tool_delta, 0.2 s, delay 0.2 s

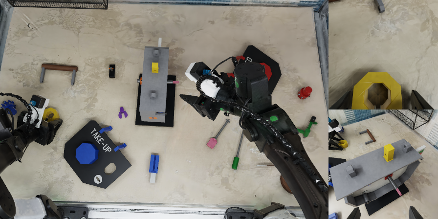R 74 749 294, -72 52 47, 53 -3 85, 57. L -361 985 280, 32 71 63, 90 -3 -43, 65. Camera 1002, 1 95 30, 100 -1 0

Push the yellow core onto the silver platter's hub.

R500500500500500500501 L502496500502500501501
